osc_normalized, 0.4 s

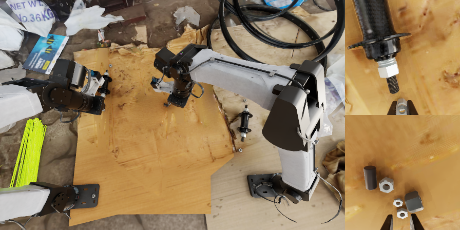R 325 -36 22, 1 3 -100, 89 -46 -1, 21. L 319 277 29, 28 -7 -96, -25 -97 0, 12. Camera 76 7 547, 35 -2 -94, -5 -100 1

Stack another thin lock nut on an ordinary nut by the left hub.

[0.000, 0.000, 0.002, 0.000, 0.000, 0.000, 0.55, 0.002, -0.001, 0.005, 0.000, -0.006, 0.000, 1.00]
